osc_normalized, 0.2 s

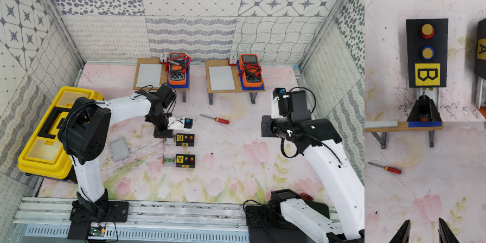R 258 -273 213, 58 0 -81, 0 -100 1, 36. L 300 73 47, 0 -29 -96, -100 3 -1, 11. Camera -143 -3 863, 53 3 -85, 3 -100 -2

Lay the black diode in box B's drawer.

[0.000, 0.000, 0.000, 0.000, 0.000, 0.000, 0.23, -0.001, 0.001, 0.003, 0.000, 0.000, 0.000, 1.00]
